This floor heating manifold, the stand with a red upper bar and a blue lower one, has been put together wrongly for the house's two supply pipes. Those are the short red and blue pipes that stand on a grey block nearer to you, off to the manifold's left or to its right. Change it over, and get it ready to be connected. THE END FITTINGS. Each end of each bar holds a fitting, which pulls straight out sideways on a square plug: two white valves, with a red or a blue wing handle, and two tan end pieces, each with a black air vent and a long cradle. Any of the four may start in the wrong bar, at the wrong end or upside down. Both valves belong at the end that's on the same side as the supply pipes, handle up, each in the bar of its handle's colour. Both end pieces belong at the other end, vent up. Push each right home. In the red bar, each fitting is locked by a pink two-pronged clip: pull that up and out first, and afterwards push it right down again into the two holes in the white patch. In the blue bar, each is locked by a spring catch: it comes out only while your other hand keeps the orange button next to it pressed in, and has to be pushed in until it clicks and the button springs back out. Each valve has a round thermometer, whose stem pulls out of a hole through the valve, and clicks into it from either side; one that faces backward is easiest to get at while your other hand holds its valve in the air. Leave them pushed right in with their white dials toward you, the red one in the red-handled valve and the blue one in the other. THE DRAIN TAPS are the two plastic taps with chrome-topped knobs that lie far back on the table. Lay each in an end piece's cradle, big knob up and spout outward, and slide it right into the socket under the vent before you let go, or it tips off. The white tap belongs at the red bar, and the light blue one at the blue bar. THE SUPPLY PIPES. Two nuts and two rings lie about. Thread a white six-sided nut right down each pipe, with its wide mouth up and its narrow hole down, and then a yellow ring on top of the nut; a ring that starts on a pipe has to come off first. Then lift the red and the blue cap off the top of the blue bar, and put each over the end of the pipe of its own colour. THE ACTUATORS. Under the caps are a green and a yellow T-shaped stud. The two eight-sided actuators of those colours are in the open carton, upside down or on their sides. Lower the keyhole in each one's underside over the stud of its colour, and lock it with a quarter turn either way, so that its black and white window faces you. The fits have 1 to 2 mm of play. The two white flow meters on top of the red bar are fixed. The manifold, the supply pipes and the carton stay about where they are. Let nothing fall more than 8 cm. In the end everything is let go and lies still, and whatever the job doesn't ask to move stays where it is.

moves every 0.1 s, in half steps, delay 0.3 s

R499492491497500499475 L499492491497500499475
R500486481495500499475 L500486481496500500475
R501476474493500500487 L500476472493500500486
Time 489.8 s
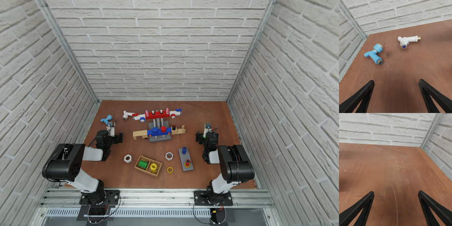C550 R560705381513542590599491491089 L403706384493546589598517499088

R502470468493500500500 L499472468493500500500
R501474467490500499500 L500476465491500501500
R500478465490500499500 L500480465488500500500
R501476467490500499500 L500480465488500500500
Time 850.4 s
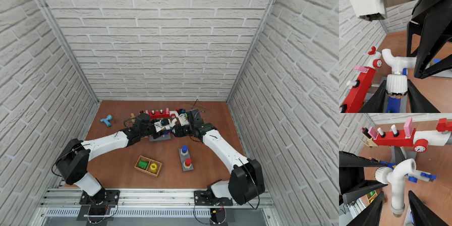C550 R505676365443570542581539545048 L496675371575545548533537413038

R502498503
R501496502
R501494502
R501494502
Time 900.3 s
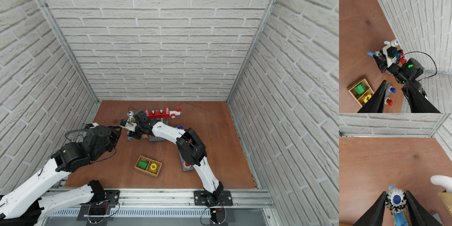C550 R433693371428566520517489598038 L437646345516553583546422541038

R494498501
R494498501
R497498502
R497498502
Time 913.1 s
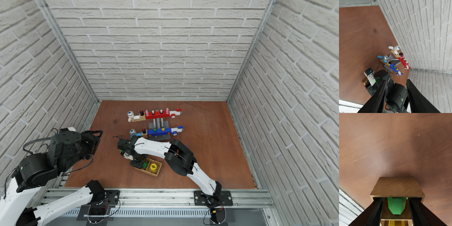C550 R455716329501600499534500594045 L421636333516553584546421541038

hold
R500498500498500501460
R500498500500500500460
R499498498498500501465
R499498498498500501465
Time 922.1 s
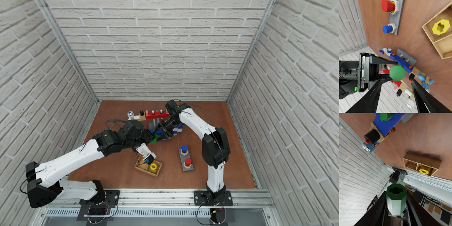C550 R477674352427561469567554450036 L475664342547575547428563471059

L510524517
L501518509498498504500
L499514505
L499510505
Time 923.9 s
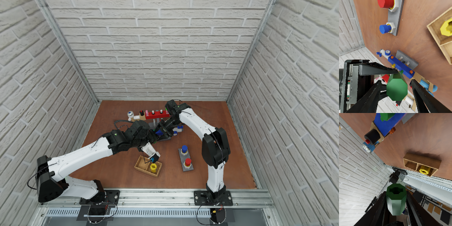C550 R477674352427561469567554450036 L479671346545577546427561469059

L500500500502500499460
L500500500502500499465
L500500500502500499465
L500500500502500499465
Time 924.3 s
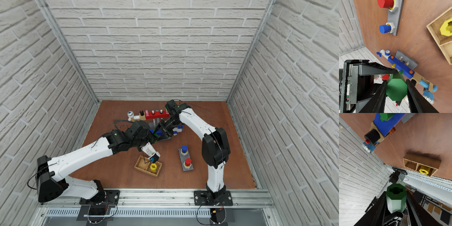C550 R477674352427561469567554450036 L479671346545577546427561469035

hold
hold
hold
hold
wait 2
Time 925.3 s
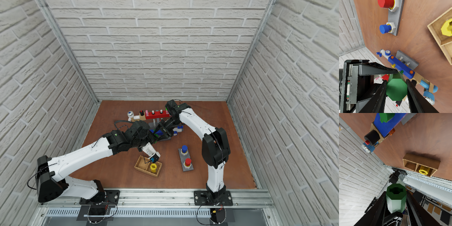C550 R477674352427561469567554450036 L479671346546576546427562470035

hold
hold
hold
hold
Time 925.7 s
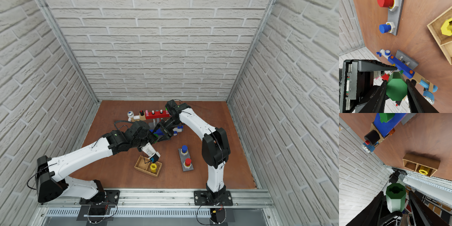C550 R477674352427561469567554450049 L479671346545576546427562470035

hold
R517486501497500499500
R535472504496498498500
R560456503498496497500
R578450505501494495500
R615480493527488472500 L498502508486490497490
R645506485553482452500 L497504518474480492490
R671516485576480433500 L497508534448460484490
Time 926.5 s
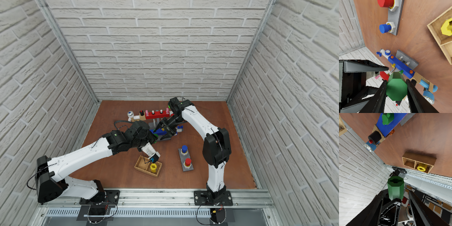C550 R484668354428562470567553449049 L479671346545576546427562470035

R687512492592478424500 L500518547430444477490
R688508498592480421500 L502526550416434474490
R687510504587480419500 L501530544409430473490
R683506509582482420500 L503524543408430472490
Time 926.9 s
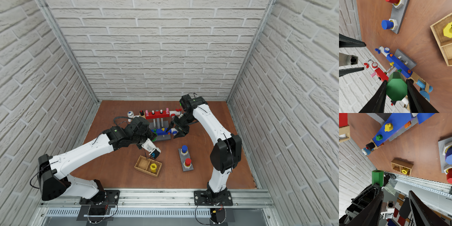C550 R506666351446583488581549468049 L478670352543580542438560449035

R679498511580484419500 L504520545411430469490
R661490510573486423500 L504522545412430471490
R643484512567486429500 L504524542411432472490
R600490510547492450500 L507528538419438474490
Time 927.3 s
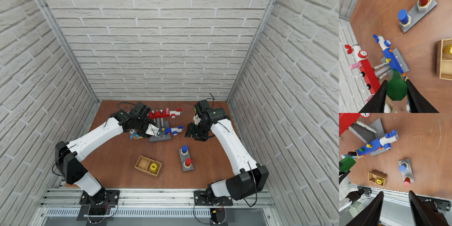C550 R532666346476594522596527491049 L477672364543587526472540413035

R563500504529496471500 L504534533425446477490
R531502512517496485500 L502546522452468487490
R518504517510498489500 L504552521480488494490
R511500522506498491500 L505542509491498496490
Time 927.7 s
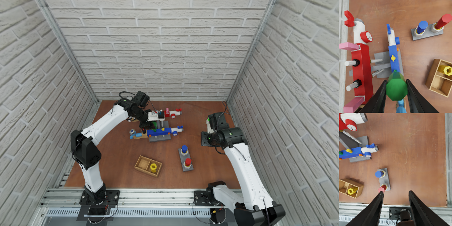C550 R549664342496589546600505499049 L477674374547587511507509401035

R509500523508500493500 L508532505493502497490
R508500521506500494500 L508520505495502496490
R508500521506502494500 L507518503495502496490
R509500518506502494500 L505518501493502497490
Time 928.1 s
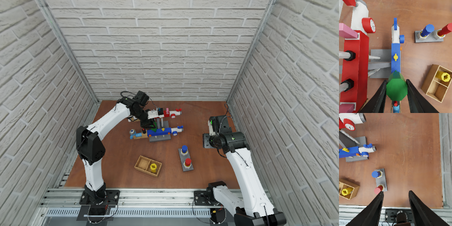C550 R550665342497588547600503500049 L476679377548587509514502401035

R507502512 L504520500493502497490
R504502507 L504518500492502498490
L502518499495502499490
L500512500
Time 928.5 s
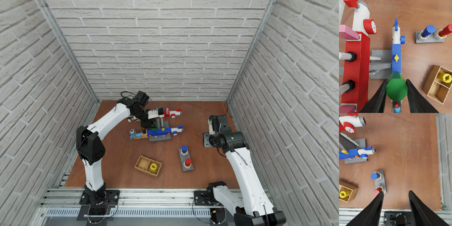C550 R550665344499587550600501500049 L477679377549587509514502401035

hold
hold
hold
hold
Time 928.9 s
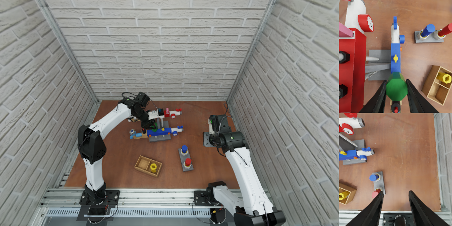C550 R551664344500586551600500500049 L477681377549587506514499401035

L501506502
L500512504
L500512504
L499510503
L498506501
L499506498
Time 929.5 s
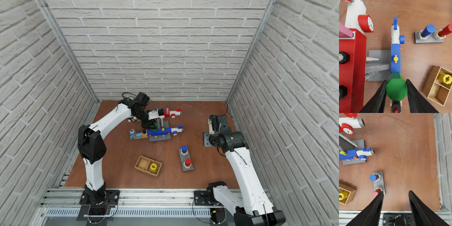C550 R551664344500586551600500500049 L477682377550587506513499401035

L499510498
L499512498
L500510500
L499510503
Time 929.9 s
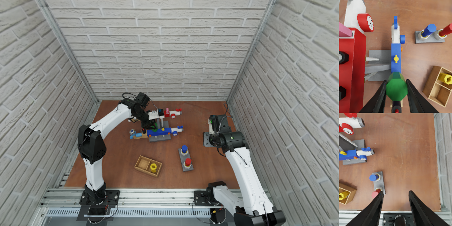C550 R551664344500586551600500500049 L477683377550587506513500401035

L500514504503502498490
L503520505
L501522502
L500516500500500500490
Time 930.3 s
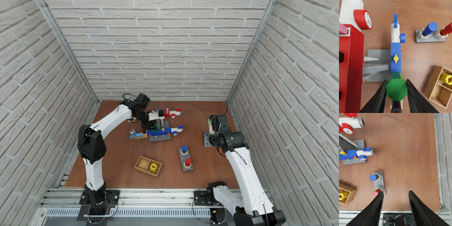C550 R551664344500586551600500500049 L477684377550587506513500401035

L500510500
hold
hold
L499504498
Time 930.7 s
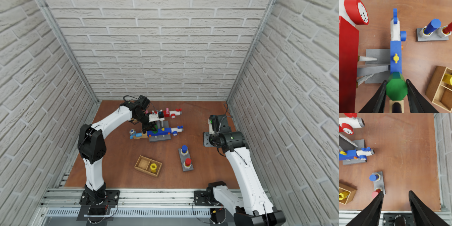C550 R551664344500586551600500500049 L477687377550586506513499401035

L499504498
hold
L499504498
L499504498
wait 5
L500502504501482502490
L501498509503466501490
L499496517503442498490
L498492527504426500490
L496494528503418501490
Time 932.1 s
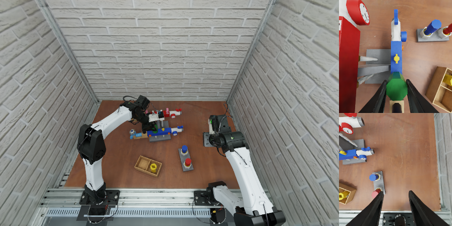C550 R551665344500586550600500500049 L477687378551586509517499402036

L493492527503416501490
L490494527503416501490
L488494523503416501490
L485494521503418501490
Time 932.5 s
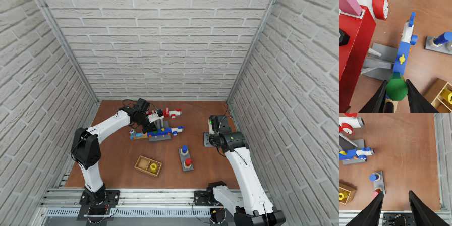C550 R551665344500586550600500500049 L477687378546586524547499412036

L483494518503418501490
L481496514503418501490
L478496511503418501490
L477498509503418501490
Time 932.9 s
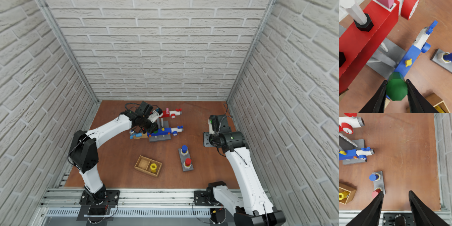C550 R551665344500586550600500500049 L476687378534586537574499433036

L475498506501418502490
L474498504501420502490
L473498502500420504490
L473500498499420505490
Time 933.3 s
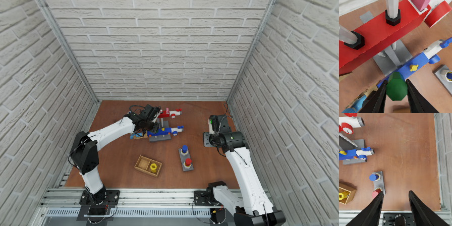C550 R551665344500586550600500500049 L476687379520586547593499462036

L472500496500422507490
L485500498499440505490
L497498499499460503490
L497498499499476503490
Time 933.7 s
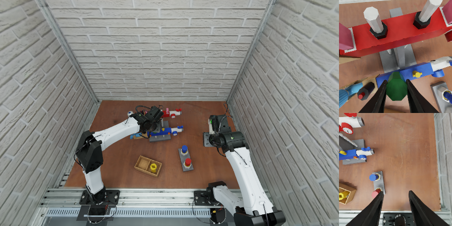C550 R551665344500586550600500500049 L475687379504586551600498496036

L497500499499484503490
L499498498499490503490
L499498498499494503490
L499498498500494504490
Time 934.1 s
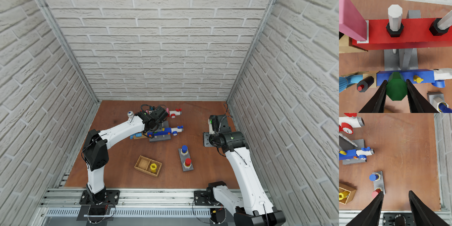C550 R551665344500586550600500500049 L475687379496586550599498510036

L499498498500496504490
hold
hold
hold
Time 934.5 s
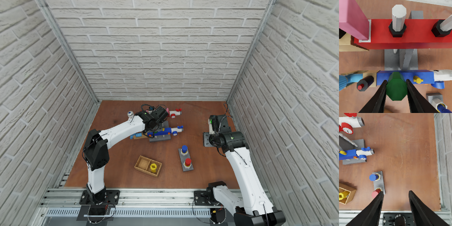C550 R551665344500586550600500500049 L475687379495586550599499513036

hold
hold
hold
L500498500500500500518
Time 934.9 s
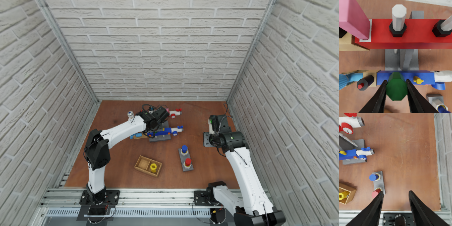C550 R551665344500586550600500500049 L475687379494586550599499514036

L500498500500500500518
L498498501500500500516
L500494504
L501490506
L503490505
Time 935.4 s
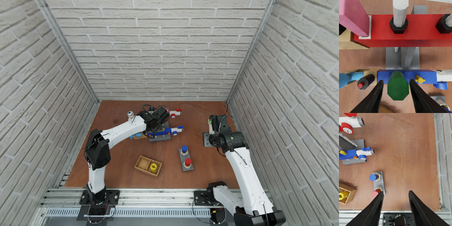C550 R551665344500586550600500500049 L474689378492587549599501513052

L503490505
L503490505
L502474492
L501458478500500500500
L496440463499498503500
L490426448498498504500
L489444427491518508500
L488460414486540511500
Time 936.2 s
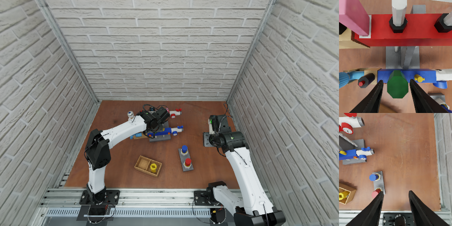C550 R551665344500586550600500500049 L476685377493587549599501513052

L498488403484570512500
L507518393479594512500
L514540388481608511500
L521542392483612506500
